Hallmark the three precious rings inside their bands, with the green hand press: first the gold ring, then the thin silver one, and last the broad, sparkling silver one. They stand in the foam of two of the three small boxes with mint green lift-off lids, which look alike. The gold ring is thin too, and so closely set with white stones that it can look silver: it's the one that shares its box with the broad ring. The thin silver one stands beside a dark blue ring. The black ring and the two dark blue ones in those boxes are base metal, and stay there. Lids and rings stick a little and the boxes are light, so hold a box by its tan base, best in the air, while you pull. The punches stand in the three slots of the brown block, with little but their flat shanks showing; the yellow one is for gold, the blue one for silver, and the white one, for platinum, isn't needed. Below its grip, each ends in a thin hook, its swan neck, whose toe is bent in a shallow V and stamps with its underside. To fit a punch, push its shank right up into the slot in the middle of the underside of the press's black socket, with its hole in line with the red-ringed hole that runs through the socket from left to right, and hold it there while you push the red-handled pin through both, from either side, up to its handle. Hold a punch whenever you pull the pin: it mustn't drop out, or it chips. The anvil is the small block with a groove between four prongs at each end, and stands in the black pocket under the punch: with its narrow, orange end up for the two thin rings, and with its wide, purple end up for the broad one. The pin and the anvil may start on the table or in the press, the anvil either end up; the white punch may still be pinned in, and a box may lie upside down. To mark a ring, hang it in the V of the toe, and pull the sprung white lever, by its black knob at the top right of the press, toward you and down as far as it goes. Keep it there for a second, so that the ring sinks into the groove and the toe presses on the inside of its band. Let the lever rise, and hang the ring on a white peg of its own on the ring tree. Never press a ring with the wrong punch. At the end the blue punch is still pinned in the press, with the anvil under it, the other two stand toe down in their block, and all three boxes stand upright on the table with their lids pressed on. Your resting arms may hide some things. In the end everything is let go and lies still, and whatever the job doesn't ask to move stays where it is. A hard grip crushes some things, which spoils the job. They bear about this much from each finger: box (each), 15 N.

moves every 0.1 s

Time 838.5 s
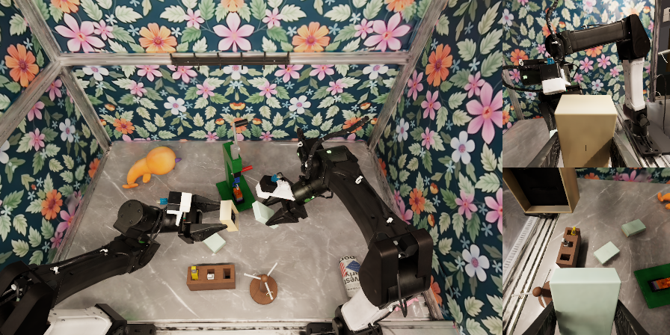C551 R509662337421558482481505598052 L485644327598482495497511401046

R478421472502493533500
R479429476503493529500
R481443483503495523500
R481454488503496518500
R480468488502497513500
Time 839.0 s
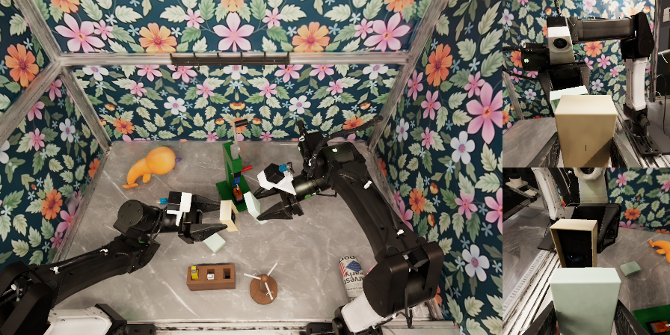C551 R503646332410538478476500597052 L485644327598482495497511401046

R479475487502496511500
R484480488503497509500
R491484491502498507500
R496485495502499506500
R497485496502499506500
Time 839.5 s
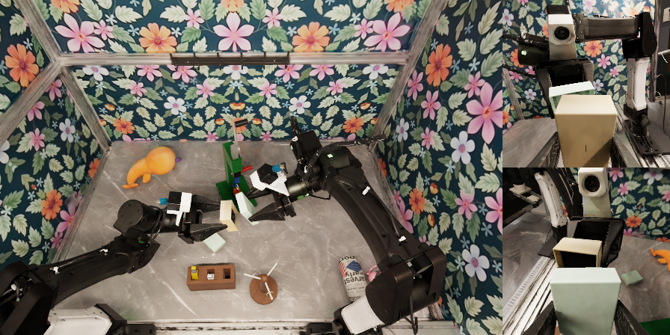C551 R499644331409535476474499597052 L485644327598482495497511401046

R498486495502499506500
R498486494502499506500
R498488494502498505500
R499491495501499503500
R499496498
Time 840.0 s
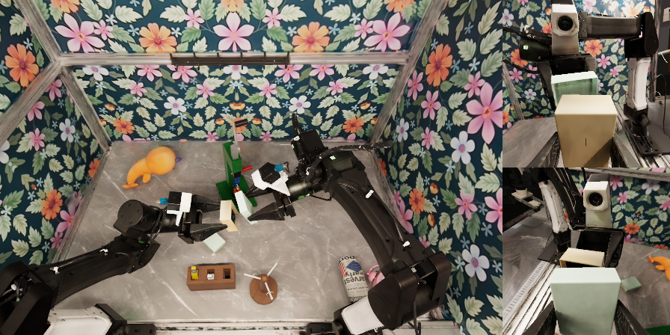C551 R498640329408531476474496596052 L485644327598482495497511401046

hold
hold
hold
hold
R496500500
R491501500
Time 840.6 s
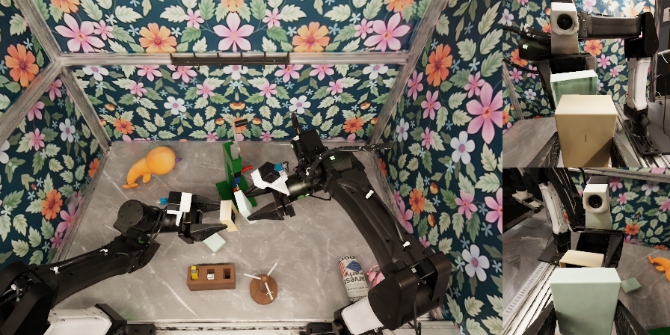C551 R497640329408530476473496596052 L485644327598482495497511401046

R487501501
R486504502
R492508502
R497513500500502498500
R501515498501502497500
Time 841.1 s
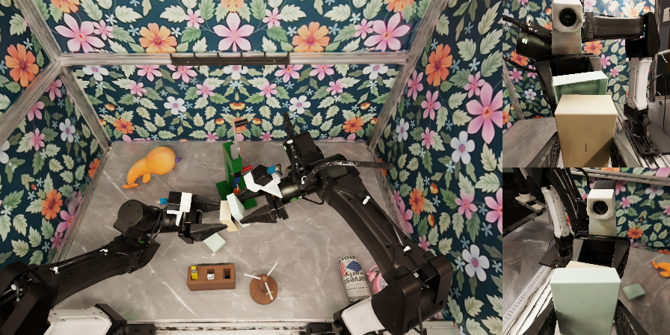C551 R494640327408529474472496596052 L485644327598482495497511401046

R502515497501502497500
R501514497501502497500
R501515496501502497500
R500514497500503498500 L499499503
R499513497500504498500 L499499504
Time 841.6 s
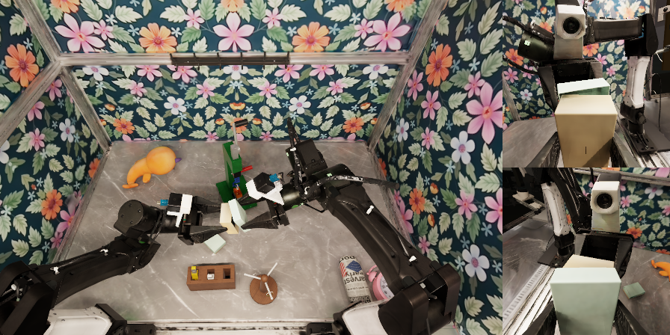C551 R494643325407528476473494596052 L485645326598483492494512401046

R497512499500506501500 L500498504
R496511499500509503500 L499498505500497499500
R494510499499511505500 L499498505500497499500
R492508501499512507500 L499498507500496498500
R490506503499513508500 L499497508499495498500
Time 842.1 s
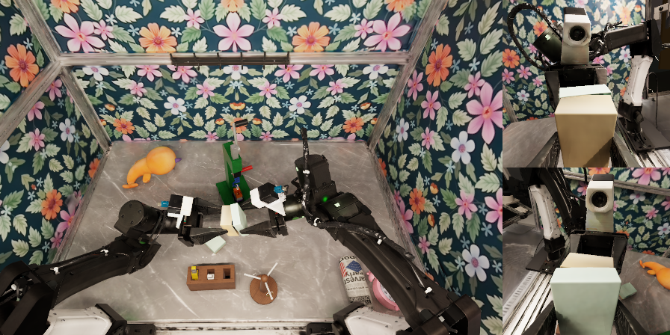C551 R494645324403521488486489598052 L485645325598484490492513401046

R489507503499513509500 L498497508499495498500
R490505504498511507500 L499496508499496498500
R490504505498509506500 L499496508499496498500
R491502506498505504500 L499497507499496499500
R492502506498503502500 L499499504
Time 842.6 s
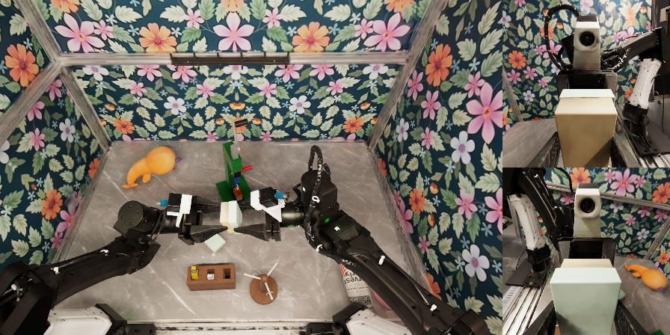C551 R492644325401512501500488599052 L485644327598482495497512401046

R493501504
R493500504
R494501502 L500502498
R494501501498498499500 L501502497
R495500499 L502501495
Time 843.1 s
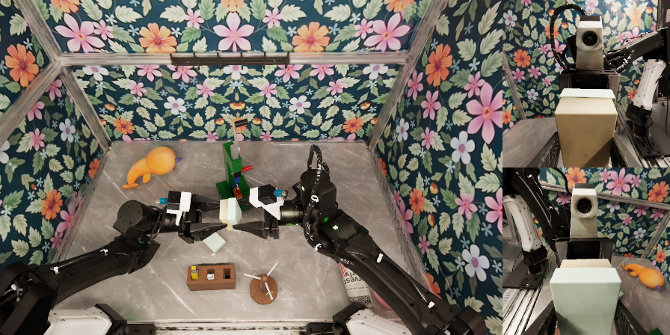C551 R491644327401512503502488599052 L484644328598482497499511401046

R495500499 L502501495
R495500499 L501500495
R495499499 L501500495
R496499499 L501500496
R498500499 L502500496
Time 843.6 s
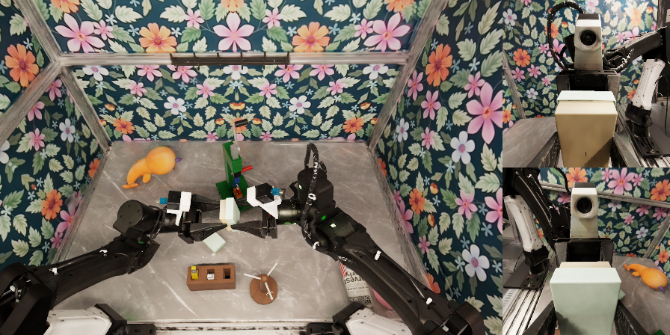C551 R490644327401513502500489599052 L484644328598482497499510401046

L501501496
L501501496
L501500497
L501500497
L501500497
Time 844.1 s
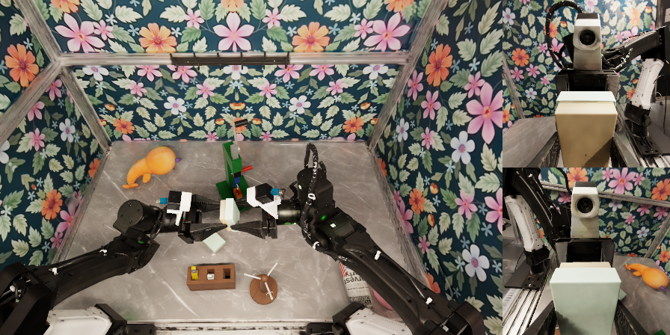C551 R490644326401513501500490599052 L484644328598483496498510401046

L501500498
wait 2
R496500501
R492500501500499500500
R491500501
R490500502
R493500501
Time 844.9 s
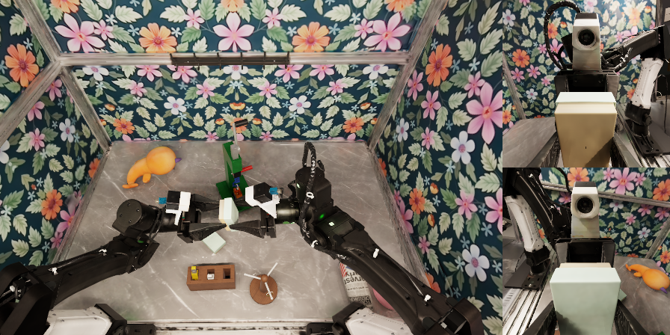C551 R489644327401513500499490599052 L484644328598482496498512401046

R495501500 L501501499
R498501500 L502501498
R502500500 L502501498
L502501498
L502502498
L502501498
L502501499
L502501499
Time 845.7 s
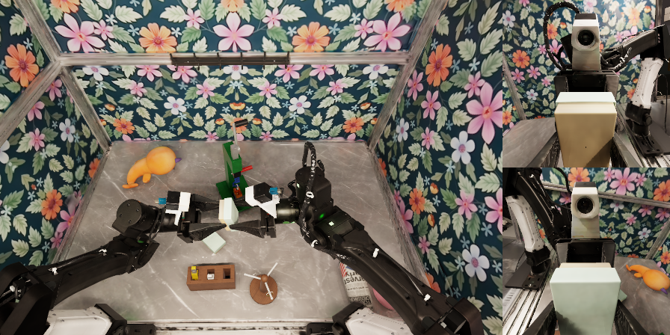C551 R489644327401513500498489599052 L484644328598482496498512401046

L501501499
hold
hold
hold
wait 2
L500501500499501500521
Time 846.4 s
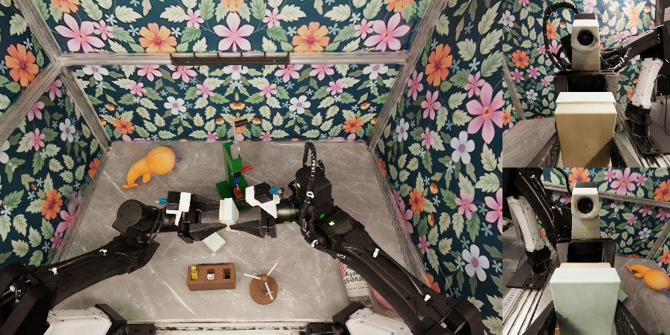C551 R489644326401513499498490599052 L484644327598482496498512401050

L500501500499501500521
R500500502 L500502501499500500512
R501500505501503501500 L498502501
R501500505501503501500 L498501501
R501500505501503500500 L498501500
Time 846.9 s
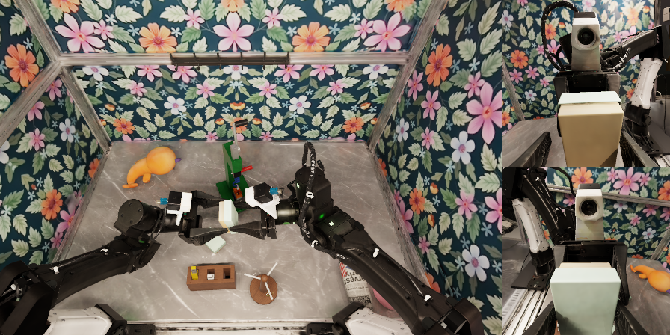C551 R489644325401512497496492600052 L485644327598482495497512401066

R501501505502503500500 L489502500
R501501504 L480504500
R507517508500505494500 L473506499
R514532512499508488500 L471506495
R520555516498511476500 L481502491500504500500
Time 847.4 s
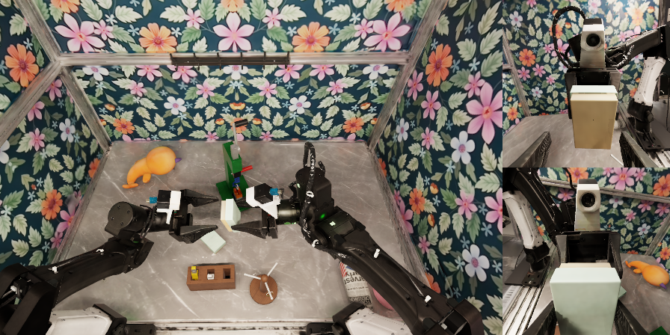C551 R491647328402517503501490600052 L478645330598482499501512401066

R525573519496513467500 L490501489500504500500
R521580518495510460500 L496501490500504501500
R518579518495507457500 L497503492499503501500
R514573517497503455500 L497504493498502501500
R514570513497500454500 L497503494
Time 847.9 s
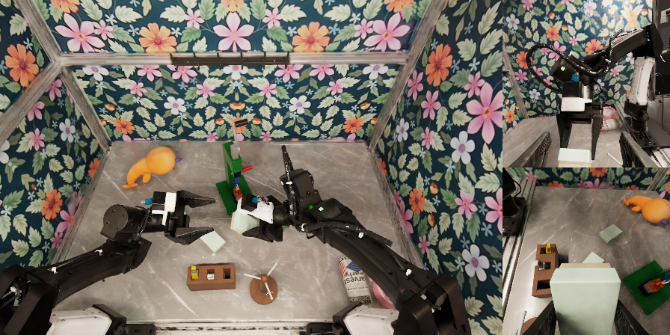C551 R496674336421560512510493599052 L477645328598481496498512401066

R515566510497497454500 L497503496
R518563511497496454500 L498501498
R522560511497495454500 L499502500
R524557511497494454500
R519555513496493457500
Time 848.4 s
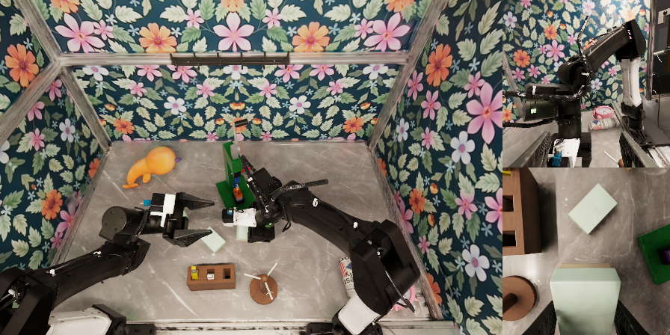C551 R499697342463593507501493600052 L476645327598482495497511401066

R515554514496493459500
R510550511496494468500
R509546506496495475500
R510535499496496484500
R508526497497497490500
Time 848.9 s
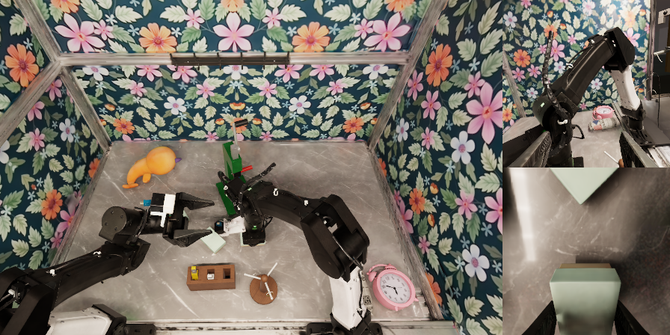C551 R500715347494600504494496600052 L476645327598482495497511401066

R507519494496497493500
R508519490495497494500
R508517488494497494500
R508512488494498494500
R506509489494498495500
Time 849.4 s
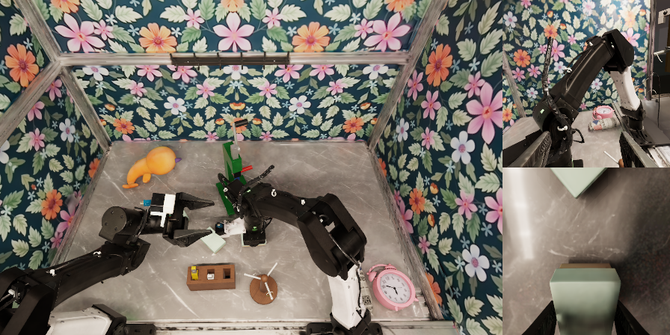C551 R501717348496600505493495600052 L476645327598482495497511401066

R506508489494498495500
R506508489494498495500
R505508489494498496500
R505508489494498496500
R505508490495498496500
R505507490495498496500
R504505492496498497500
R503502495497499498500
R501500498
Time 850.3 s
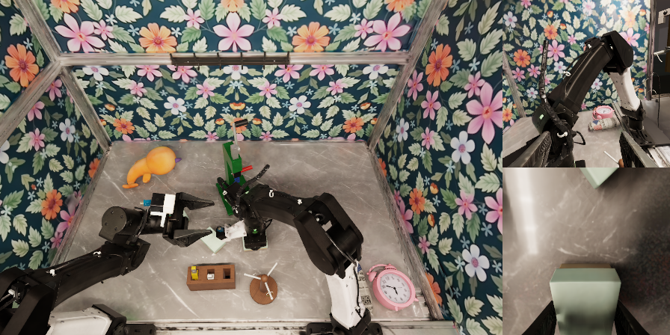C551 R502719345499600501492499600052 L476645327598482495497511401066

hold
hold
hold
R498499501
R498499501
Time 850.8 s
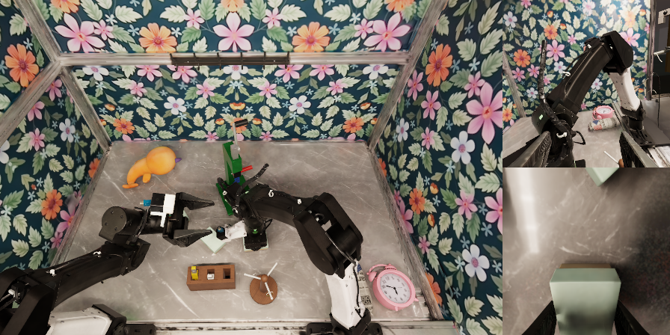C551 R503719345500600500491500600052 L476645327598482495497511401066

R498499501
hold
R499500501501500501517 L500500500500500500495
R499500501501500501517 L500500500500500500495
R499500501501500501510 L500500500500500500495
L500500500500500500495
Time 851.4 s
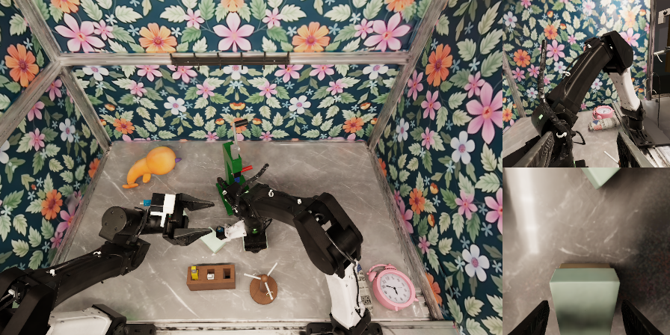C551 R502719345499600500491500600068 L476645327598482495497511401060

L500500500500500500495
L500500500500500500495
L500500500500500500495
R502500499 L500500500500500500495
R502500498 L500500500500500500495
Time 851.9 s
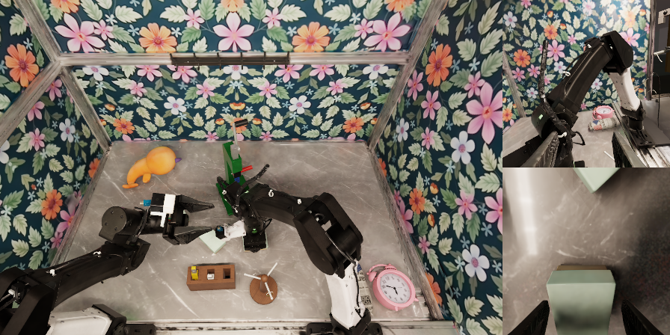C551 R502719346499600501491499600068 L476645327598482495497511401051

R502500498 L500500500500500500495
R502500498 L500500500500500500495
L500500500500500500495
L500500500500500500495
R500498500 L500500500500500500495
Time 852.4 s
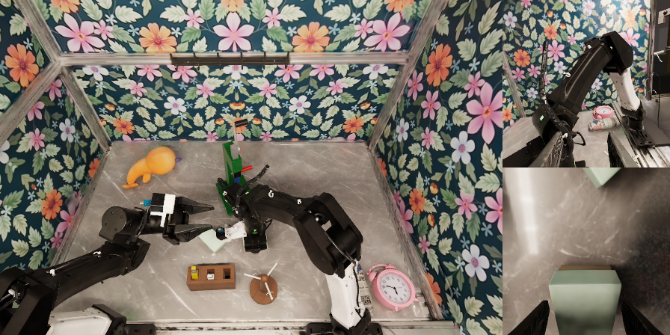C551 R502720345499600500491500600068 L476645327598482495497511401042

R500498500 L500500500500500500495
R500498500 L500500500500500500495
R500498501 L500500500500500500495
R499497501 L500500500500500500495
R499497501 L500500500500500500495
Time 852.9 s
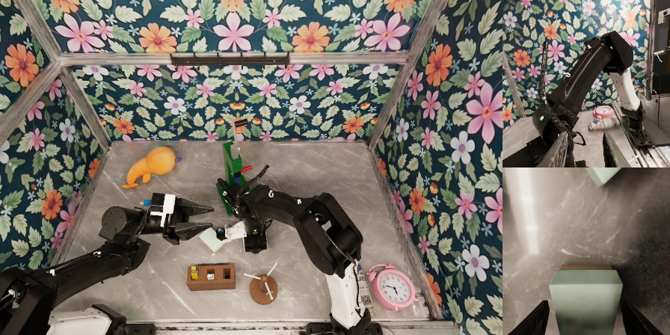C551 R502720345499600500491500600068 L476645327598482495497511401033

R499497501 L500500500500500500495
R499498501 L500500500500500500495
L500500500500500500495
L500500500500500500495
L500500500500500500495
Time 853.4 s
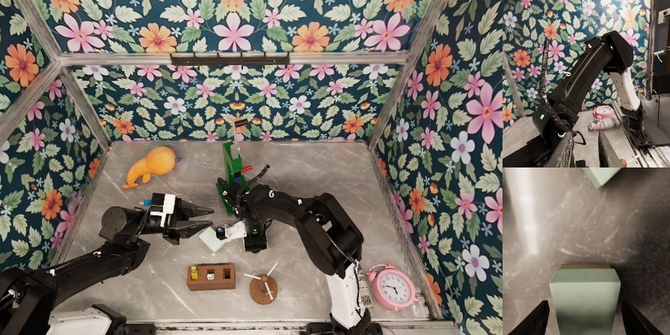C551 R502719345499600501491499600068 L476645327598482495497511401025

L500500500500500500495
hold
hold
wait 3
R500486500499500499500
R501473499
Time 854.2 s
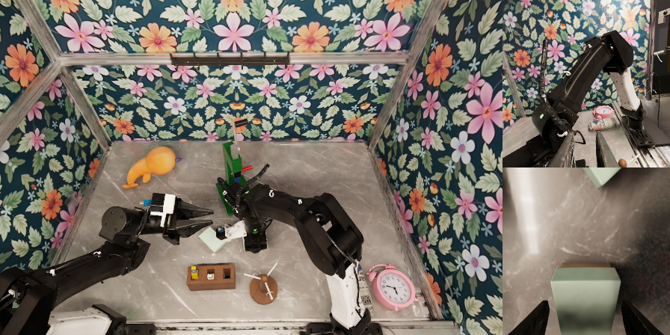C551 R502718345499600500491500600068 L476645327598482495497511401021

R501460505503497501500
R502453509506495502500
R506447519512492505500
R510443529517491507500
R514441537521491508500 L504506513496491503500
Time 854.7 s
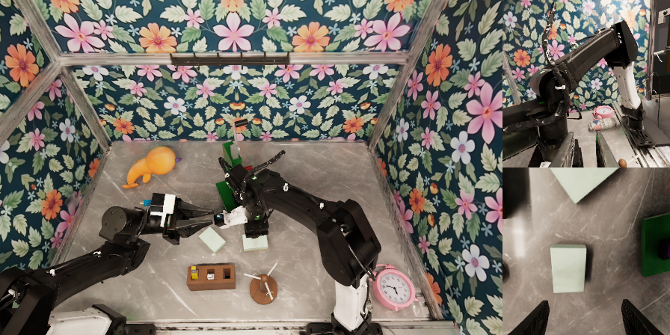C551 R502698351490599512485486598068 L476645328598482496498511401021

R515439544523492509500 L508513525491481506500
R512438548526492510500 L510523542485467508500
R508438551528491511500 L511530554481457509500
R504436553530490512500 L510539558479454511500
R500432555532490513500 L506545559479453512500
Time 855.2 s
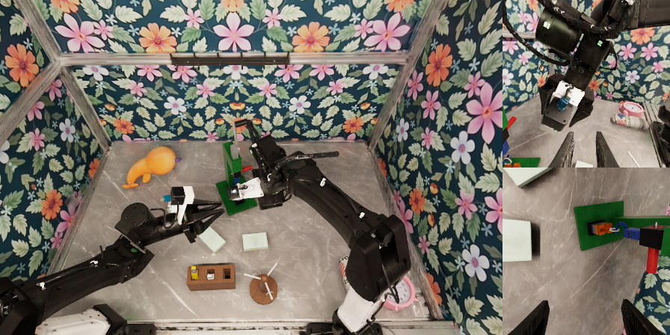C551 R508676367475588539481456587068 L481655340593495536535491407021

R494429558535489514500 L503541556481454512500
R490426559537489515500 L501535553483454511500
R483426561540488516500 L499529549485454509500
R479425563541488516500 L497525545487454508500
R474436563539488515500 L495525540488454507500
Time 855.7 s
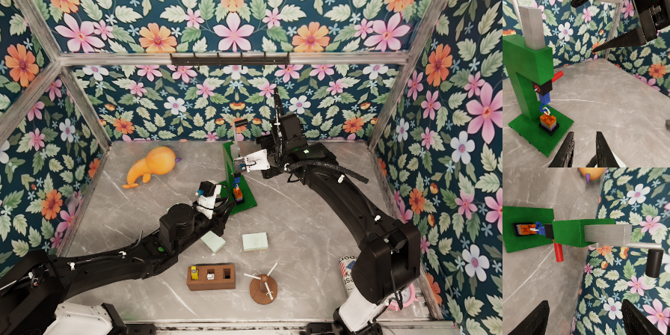C551 R506657384457565563481426564068 L485671355566520572575483436021

R471448564536489514500 L494525536490453507500
R473472558527491511500 L494526531493453506500
R478491551519493508500 L494527528496453506500
R486494535513496506500 L494529525500453507500
R492489523511498505500 L494530522503454508500
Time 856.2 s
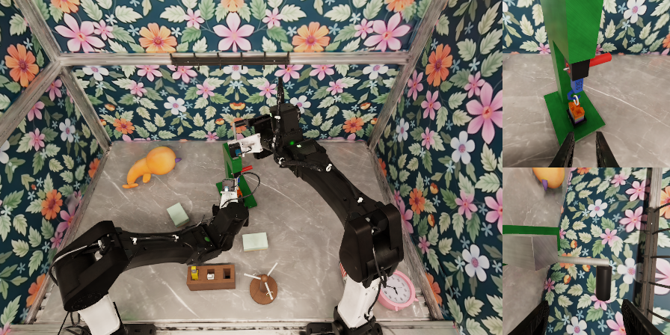C551 R498650401443541571485410540068 L489687368511535593599491491021

R496484515510500504500 L497532522506458508500
R497486513508500503500 L498533522509461509500
R498490512506501503500 L500528521509470507500
R499492511505501503500 L503521518509477505500
R499494510505501502500 L500507508507485503500
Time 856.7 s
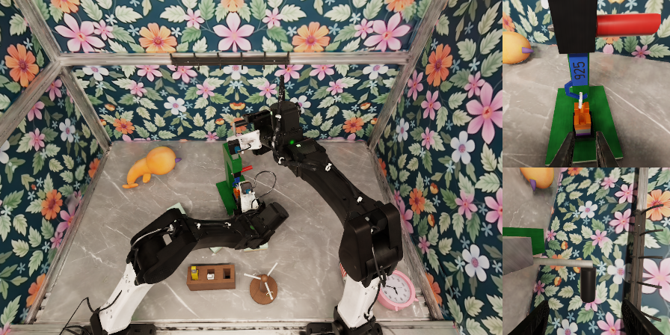C551 R497646403442536573487407535068 L494702379472529592596498529021

R500499508 L499497502505491502500
R500501506 L497494496503495502500
R501501503 L498495496502497502500
L501495497
L502495498
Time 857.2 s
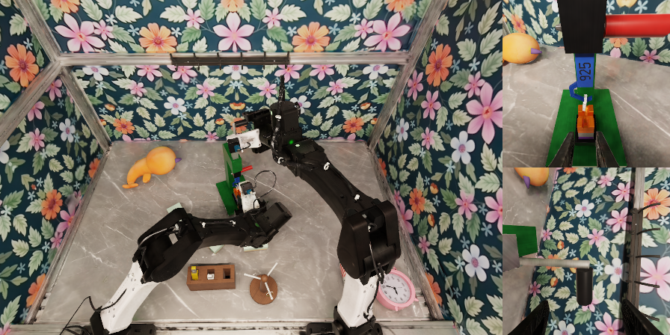C551 R497646405442533574488406533068 L493701379467526591594498535021

L502496499
hold
L501501499
L502502499
L502502499
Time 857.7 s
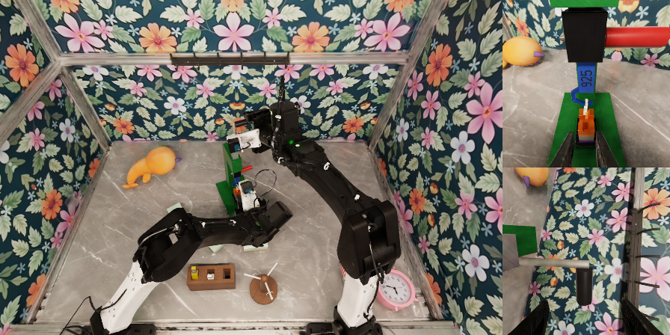C551 R497646405442533574488406533068 L492700379465525590593498536021

L502502499
L502501499
hold
hold
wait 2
R500501499499500500492
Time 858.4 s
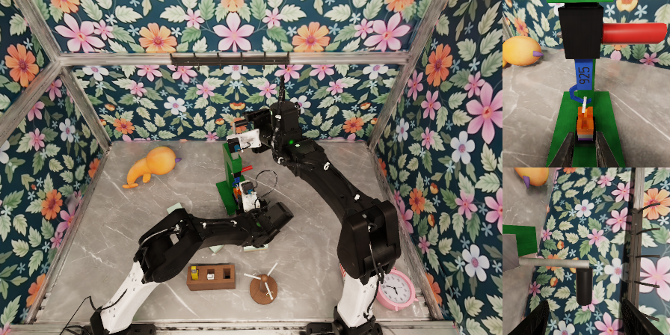C551 R497646405442533574488406533068 L493701379466525591593499536021

R500501500499500500492
R500500500499500500484
R500500500499500500484
R500500500500500500485
R500501500500500500493
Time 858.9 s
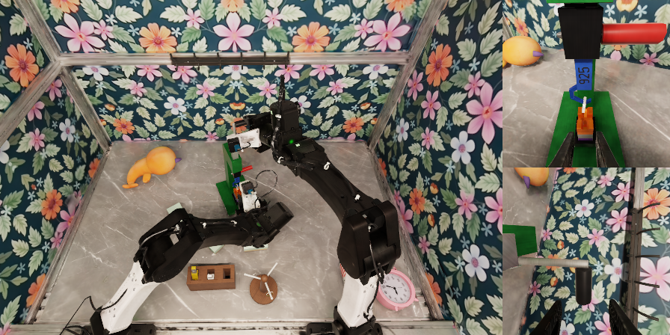C551 R497646405442534574488406533042 L493701379466525591593499536021

hold
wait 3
R495505507
R490508513
R485510519
R484512521
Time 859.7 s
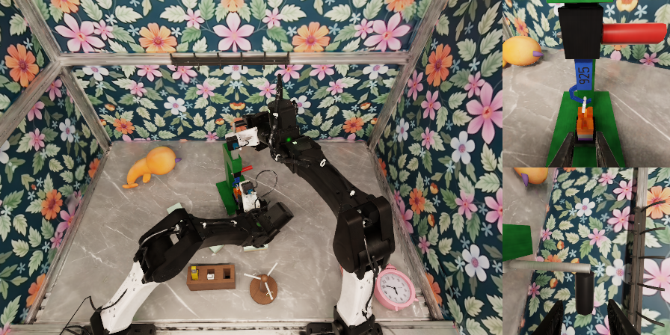C551 R496648409442534574488407534041 L493701379466525591593499536021

R488508514
R491502507
R493496501
R493494501
R494496500
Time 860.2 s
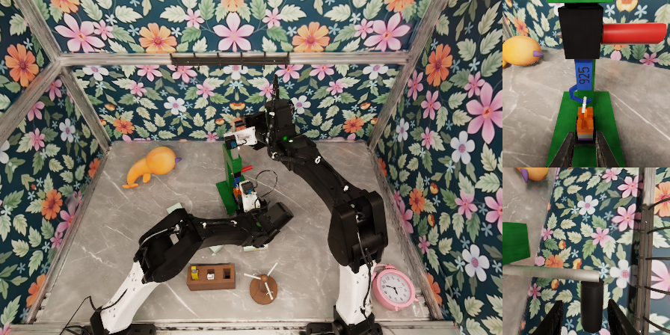C551 R495650411443535574487407535041 L493701379466525591593499536021

R493496500
R494497501
R496498501
R499500502
R501503501
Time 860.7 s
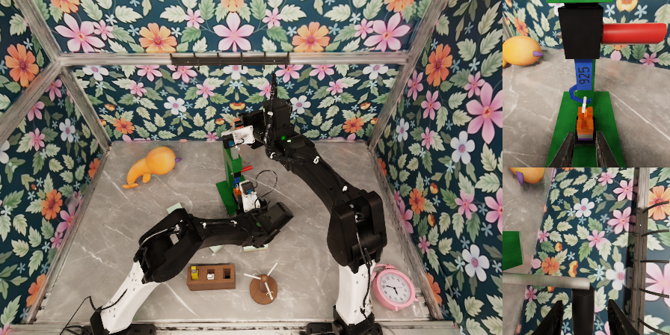C551 R493649411442533574488406533041 L493701379466525591593499536021

R501503501
R501502500
R501502500
R501502500
R501502500
R501502500
R501502500
R501502500
R501502500499501500494
R501502500499501500494
R501502500499501500488
R500502500499500500488
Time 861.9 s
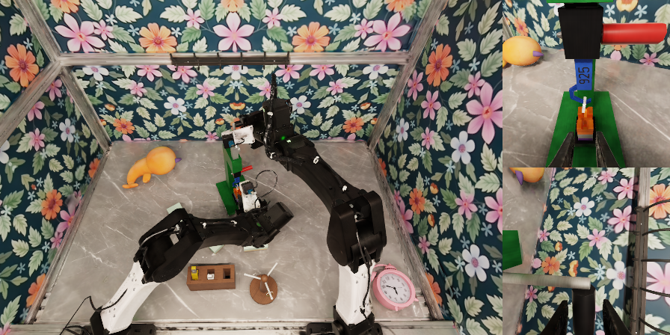C551 R493649411443533575488406533029 L493701379466525591593499536021

R500502500499500500488
R500502500500500500488
R500502500500500500488
R500500500500500500490
R500500500500500500494
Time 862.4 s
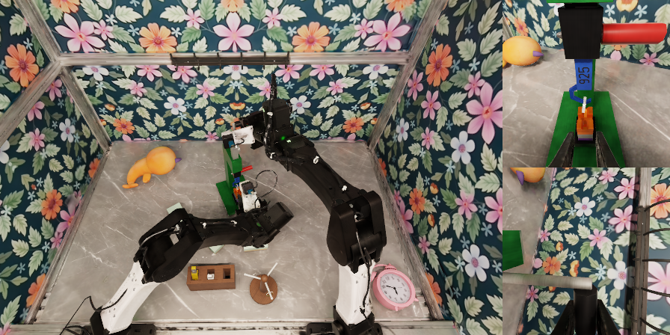C551 R493649411443534575488406533019 L493701379466525591593499536021

R500500500500500500494
R500500500500500500494
R500500500500500500504
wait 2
R504499490
R508498480
R512499470501500500500
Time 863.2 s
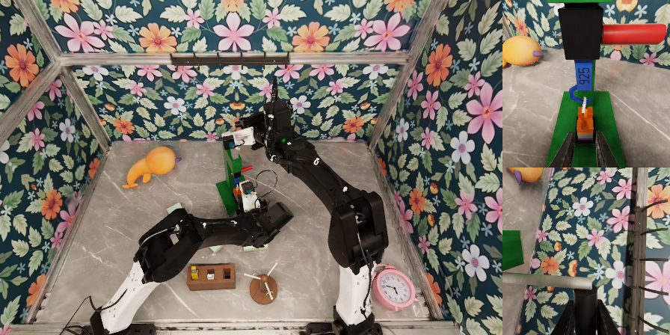C551 R494649410442531576490405531019 L493701379466525591593499536021

R515500462
R516506459
R516511460
R514514465
R512515470498500499500
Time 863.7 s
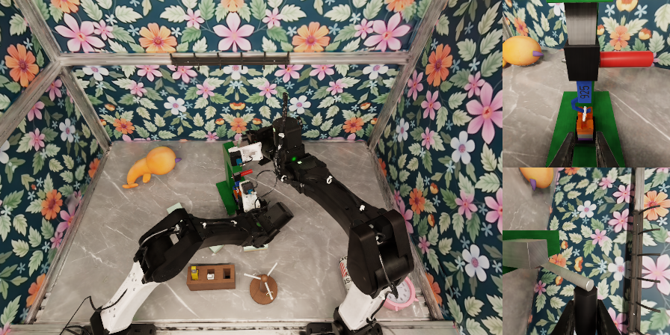C551 R498651398442530576490405530019 L493701379466525591593499536021

R510517474
R509518476
R508521479497500499500
R507523481496500498500
R506525485495500498500
